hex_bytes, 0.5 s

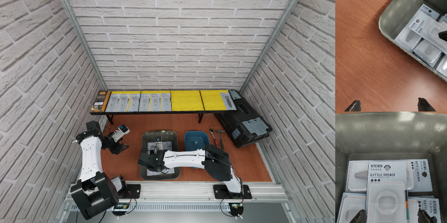R -41 809 331, 0 73 68, 100 -3 3, 60. L -247 724 347, 45 81 37, 64 -1 -77, 59. Camera 886, 1 78 63, 100 -1 0

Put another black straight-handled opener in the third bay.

7E87EB8057FA80C808525800800800800800800530
